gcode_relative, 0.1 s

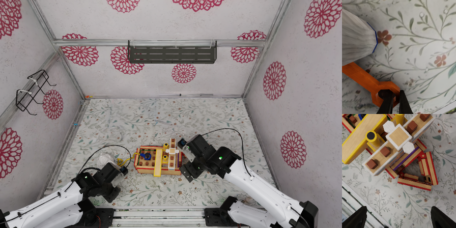R 172 -139 172, 32 30 -90, 69 -72 0, 91. L 111 214 18, 19 -12 -98, -62 -78 -2, 10. Camera -130 -65 890, 63 1 -77, 0 -100 -1

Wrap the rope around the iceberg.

T1 G91 G1 X0.0 Y0.0 Z0.0 A0.0 B0.0 C0.0 S91.4
T2 G91 G1 X-0.4 Y-0.3 Z0.0 A0.0 B0.1 C0.4 S4.5
